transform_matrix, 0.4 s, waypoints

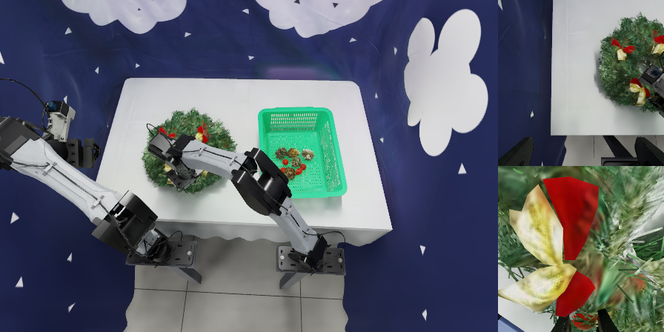R 231 175 56, 12 12 -98, 71 -70 0, 22. L 186 397 307, 55 -1 -83, -1 -100 1, 92. Camera -171 -43 953, 46 2 -89, 4 -100 1
right matrix: 0.691 0.712 0.124 0.231 0.701 -0.702 0.125 0.175 0.176 0.001 -0.984 0.056; gripper: 0.022
left matrix: 0.832 -0.006 0.554 0.186 0.000 -1.000 -0.012 0.397 0.554 0.010 -0.832 0.307; gripper: 0.092

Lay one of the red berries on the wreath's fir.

right matrix: 0.694 0.710 0.123 0.230 0.697 -0.705 0.132 0.175 0.180 -0.006 -0.984 0.056; gripper: 0.032
left matrix: 0.840 -0.002 0.543 0.187 0.004 -1.000 -0.009 0.397 0.543 0.010 -0.840 0.306
